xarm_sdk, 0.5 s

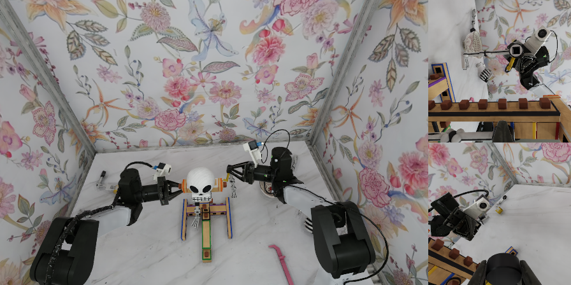R 436 -105 209, 35 93 -14, 70 -36 -62, 32. L 385 67 182, 14 -99 -7, -9 -8 99, 0. Camera -60 -28 866, 70 -3 -72, -6 -100 -2
right.set_servo_cartesian([435.9, -105.3, 208.6, -103.0, -50.7, -10.6])
right.set_gripper_position(288)
left.set_servo_cartesian([384.7, 67.4, 182.3, 94.1, -5.6, 7.8])
left.set_gripper_position(0)

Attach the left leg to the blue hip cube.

right.set_servo_cartesian([345.8, -91.8, 203.0, -98.8, -51.4, 0.5])
right.set_gripper_position(0)
left.set_servo_cartesian([334.1, 69.8, 177.3, 89.9, -14.5, 4.4])
